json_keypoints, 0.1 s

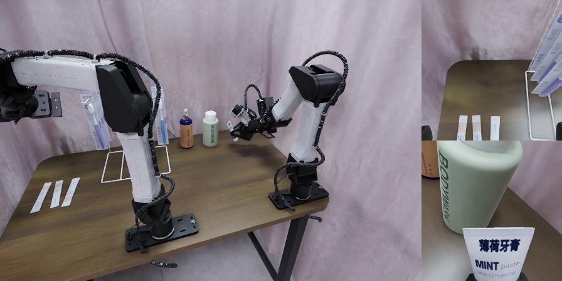R 371 -149 78, 70 54 -47, 69 -68 25, 29. L 279 507 300, 83 1 -56, 0 -100 -2, 94. Camera -458 237 559, 82 -27 -50, -32 -95 0
{"right": {"points": [287.5, -214.2, 134.6, 354.3, -132.7, 72.1, 388.3, -166.0, 84.4]}, "left": {"points": [179.1, 505.7, 367.1, 278.5, 450.0, 298.9, 278.9, 564.0, 301.6]}}

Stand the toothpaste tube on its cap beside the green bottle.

{"right": {"points": [307.1, -215.8, 136.2, 391.1, -135.3, 99.3, 416.5, -170.9, 106.0]}, "left": {"points": [178.9, 505.6, 367.3, 278.4, 449.8, 299.2, 278.9, 563.8, 301.9]}}
